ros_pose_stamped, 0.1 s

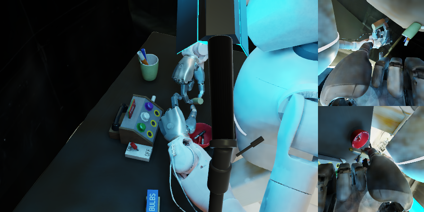R 319 -75 134, -54 41 -74, -71 -69 14, 20, tips -40 -87 195, -37 -113 195, -20 -80 96, 0 -81 91, 19 -87 80. L 332 20 202, -2 -95 -31, 93 -13 35, 39, tips -44 77 199, -42 125 199, -19 77 100, 2 78 95, 21 84 84. Camera 150 739 984, 25 -63 -73, -93 -36 0
right_pose: {position: {x: 0.3192, y: -0.0749, z: 0.1342}, orientation: {x: -0.848, y: 0.386, z: 0.354, w: 0.080}}
right_gripper: {position: 0.0203}
right_thumb: {thumb_x: -0.0396, thumb_y: -0.0867, thumb_z: 0.1955}
right_index: {index_x: -0.0366, index_y: -0.1130, index_z: 0.1950}
right_middle: {middle_x: -0.0196, middle_y: -0.0803, middle_z: 0.0963}
right_ring: {ring_x: 0.0003, ring_y: -0.0807, ring_z: 0.0910}
right_little: {little_x: 0.0186, little_y: -0.0869, little_z: 0.0802}
left_pose: {position: {x: 0.3322, y: 0.0201, z: 0.2021}, orientation: {x: 0.673, y: 0.447, z: -0.337, w: 0.483}}
left_gripper: {position: 0.0385}
left_thumb: {thumb_x: -0.0444, thumb_y: 0.0767, thumb_z: 0.1988}
left_index: {index_x: -0.0423, index_y: 0.1249, index_z: 0.1990}
left_middle: {middle_x: -0.0194, middle_y: 0.0769, middle_z: 0.0998}
left_ring: {ring_x: 0.0024, ring_y: 0.0779, ring_z: 0.0948}
left_little: {little_x: 0.0205, little_y: 0.0837, little_z: 0.0840}

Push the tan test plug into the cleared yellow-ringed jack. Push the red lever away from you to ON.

right_pose: {position: {x: 0.3323, y: -0.0435, z: 0.1581}, orientation: {x: -0.781, y: 0.422, z: 0.449, w: 0.104}}
right_gripper: {position: 0.0052}
right_thumb: {thumb_x: -0.0400, thumb_y: -0.0859, thumb_z: 0.1959}
left_pose: {position: {x: 0.3323, y: 0.0202, z: 0.2021}, orientation: {x: 0.672, y: 0.447, z: -0.338, w: 0.484}}
left_gripper: {position: 0.0411}
left_thumb: {thumb_x: -0.0440, thumb_y: 0.0775, thumb_z: 0.1986}
left_index: {index_x: -0.0423, index_y: 0.1247, index_z: 0.1990}
left_ring: {ring_x: 0.0024, ring_y: 0.0780, ring_z: 0.0947}
